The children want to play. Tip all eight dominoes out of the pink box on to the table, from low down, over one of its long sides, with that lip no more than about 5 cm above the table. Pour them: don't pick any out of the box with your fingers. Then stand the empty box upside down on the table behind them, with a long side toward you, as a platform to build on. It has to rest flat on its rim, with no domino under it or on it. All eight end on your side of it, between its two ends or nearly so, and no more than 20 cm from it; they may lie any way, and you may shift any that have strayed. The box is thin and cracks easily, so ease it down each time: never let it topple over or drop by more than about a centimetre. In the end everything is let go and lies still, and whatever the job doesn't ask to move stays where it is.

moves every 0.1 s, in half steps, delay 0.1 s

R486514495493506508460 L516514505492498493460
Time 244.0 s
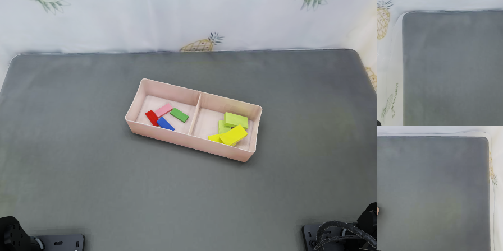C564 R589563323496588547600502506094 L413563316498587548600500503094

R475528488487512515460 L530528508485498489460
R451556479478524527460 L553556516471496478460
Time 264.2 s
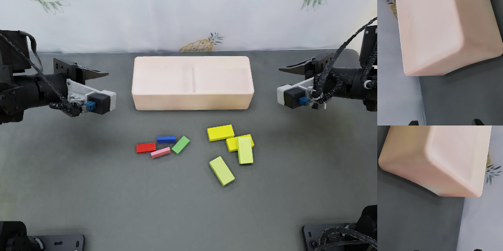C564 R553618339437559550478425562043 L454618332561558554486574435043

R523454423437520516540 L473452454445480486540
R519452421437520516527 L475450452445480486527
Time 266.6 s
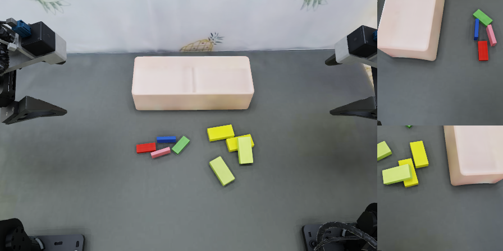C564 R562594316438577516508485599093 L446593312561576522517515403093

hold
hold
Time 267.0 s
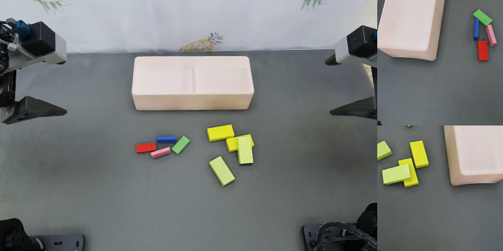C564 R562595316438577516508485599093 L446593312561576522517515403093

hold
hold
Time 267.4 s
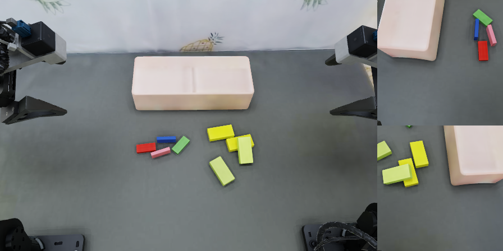C564 R562595316438577516508485599093 L446593312561576522517515403093

hold
hold
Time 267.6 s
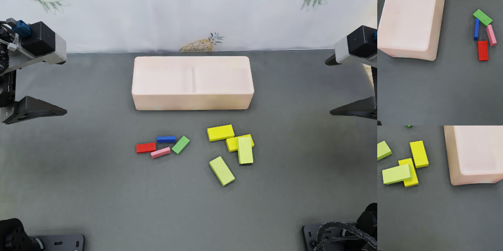C564 R562595316438577516508485599093 L446593312561576522517515403093

done
